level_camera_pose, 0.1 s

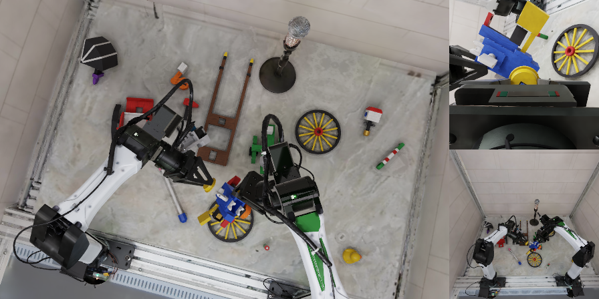R 41 911 8, -53 84 -5, -75 -44 49, 32. L -51 941 43, 75 45 -48, -53 84 -3, 35. Camera 1139, 0 99 13, 100 0 0
R510728252447584495425456549032 L487735261575545452447584497035

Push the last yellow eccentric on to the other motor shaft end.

R510728252447584495425456549019 L489736259575545452447585497023
